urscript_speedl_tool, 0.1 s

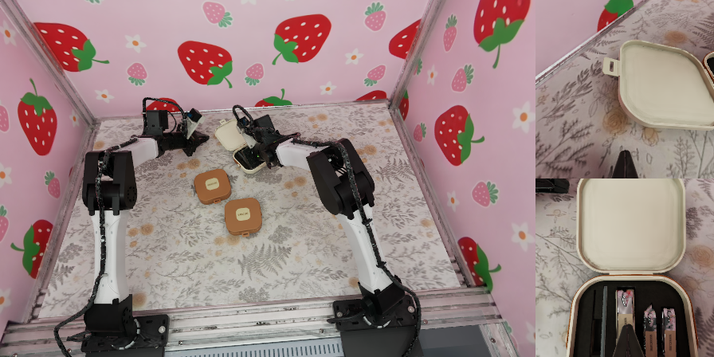R -74 810 648, -42 73 54, 78 -1 63, 0. L -235 818 721, 69 50 53, 60 2 -80, 0. Camera 849, -2 83 56, 100 2 0

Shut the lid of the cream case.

speedl(in_tool([0.005, -0.005, 0.001, 0.00, 0.00, 0.00]), a=5) # right
rq_move(255) # right
speedl(in_tool([0.000, 0.000, 0.000, -0.02, 0.02, 0.00]), a=5) # left
rq_move(255) # left
